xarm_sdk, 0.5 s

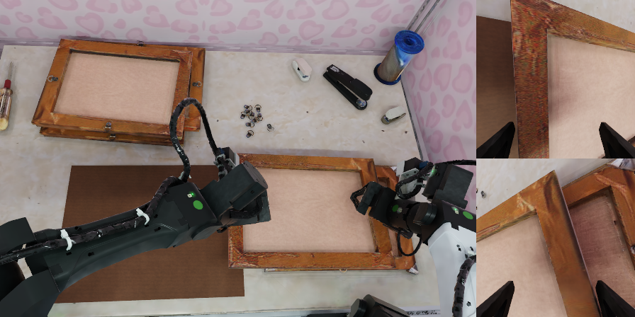R 242 -356 104, 46 17 -87, -34 -87 -35, 89. L 243 -79 111, 33 -43 -84, -2 -90 44, 91. Camera -8 11 863, 43 -10 -90, -4 -100 9
right.set_servo_cartesian([242.2, -355.9, 103.7, -157.9, -19.8, -29.3])
right.set_gripper_position(807)
left.set_servo_cartesian([242.7, -79.3, 111.4, 152.3, -17.5, 7.8])
left.set_gripper_position(827)

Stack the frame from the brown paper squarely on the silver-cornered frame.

right.set_servo_cartesian([238.7, -379.7, 112.0, -148.5, -16.8, -28.1])
right.set_gripper_position(802)
left.set_servo_cartesian([245.4, -205.4, 153.2, 145.4, -18.8, 8.9])
left.set_gripper_position(819)
